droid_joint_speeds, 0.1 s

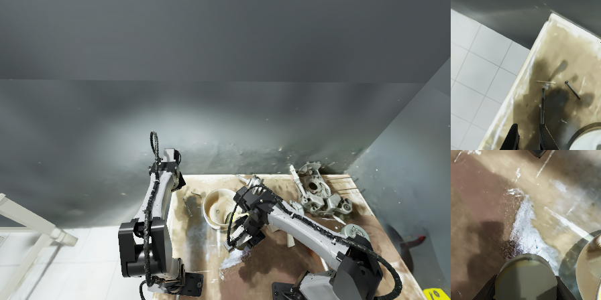R joints 47 86 66 -69 -21 -85, 132 -1 133, -25 26 -93, 74 67 -1, 49. L joints 10 86 71 -56 -9 -24, 320 315 153, 28 21 -94, 59 -81 -1, 21. Camera -79 66 854, 68 4 -73, 9 -100 3

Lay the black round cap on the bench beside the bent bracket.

[-0.41, -0.40, -0.49, 0.03, -0.01, -0.11, 0.93, 0.00, 0.00, 0.00, 0.00, 0.00, 0.00, 0.77]
